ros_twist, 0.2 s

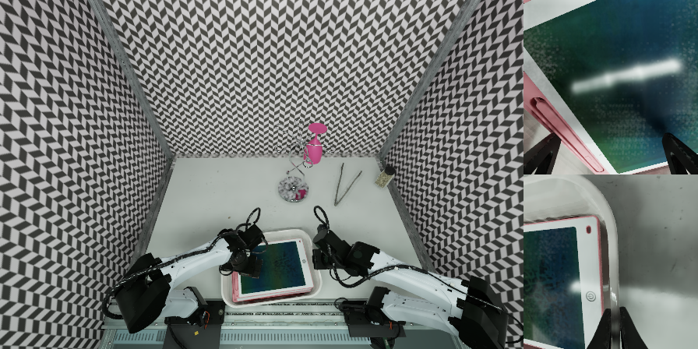R 164 -123 74, 31 27 -91, 11 -96 -25, 8. L 127 141 52, -5 -8 -100, -21 -97 9, 92. Camera -108 69 910, 63 1 -78, 0 -100 -1

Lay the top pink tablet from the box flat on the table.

right_twist: {linear: {x: -0.003, y: 0.000, z: 0.000}, angular: {x: -0.01, y: 0.00, z: -0.01}}
right_gripper: {position: 0.000}
left_twist: {linear: {x: 0.000, y: -0.009, z: 0.001}, angular: {x: 0.00, y: -0.01, z: -0.06}}
left_gripper: {position: 0.092}
